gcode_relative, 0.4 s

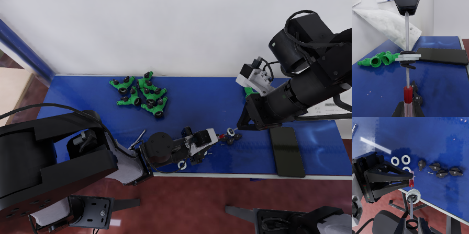R 224 -140 175, -5 38 -92, 31 -87 -37, 14. L 216 -91 79, 37 -92 -13, -92 -36 -13, 10. Camera 58 0 549, 43 6 -90, 7 -100 -4

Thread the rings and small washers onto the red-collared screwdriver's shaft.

T1 G91 G1 X-0.5 Y3.8 Z-8.2 A0.0 B-0.6 C0.7 S8.2
T2 G91 G1 X0.0 Y0.0 Z0.0 A0.0 B0.0 C0.0 S0.0
